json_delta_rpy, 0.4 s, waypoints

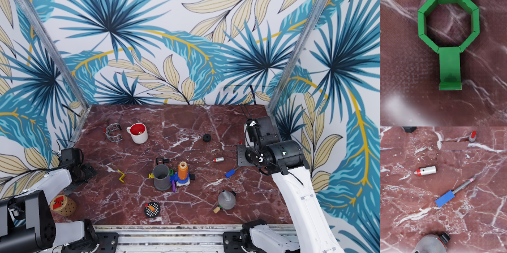R 232 -270 289, 50 0 -87, 0 -100 0, 0. L 244 419 42, 27 33 -90, 72 -69 -4, 90. Camera -109 -65 883, 62 -1 -78, 0 -100 1

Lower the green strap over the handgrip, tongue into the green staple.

{"right": {"position": {"x": 0.0, "y": -0.2, "z": -0.1}, "rotation": {"roll": -0.1, "pitch": 0.0, "yaw": 0.1}}, "left": {"position": {"x": 20.5, "y": 7.8, "z": 16.9}, "rotation": {"roll": 2.1, "pitch": -5.1, "yaw": 0.4}, "grip": 0.95}}
